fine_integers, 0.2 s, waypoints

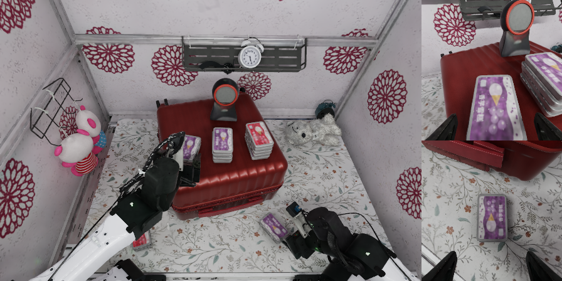R 137 -194 107, 47 35 -81, 60 -80 0, 80. L 299 144 304, 93 -23 -28, -24 -97 0, 86. Camera -121 77 879, 64 -2 -77, -1 -100 1
13734,-19439,10679,-26791,-8851,-8648,7988,29950,14438,30446,23837,-2986,17921,8634

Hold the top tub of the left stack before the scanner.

13795,-19493,10705,-26800,-8859,-8680,8026,30312,14391,30100,23809,-2883,17918,8764
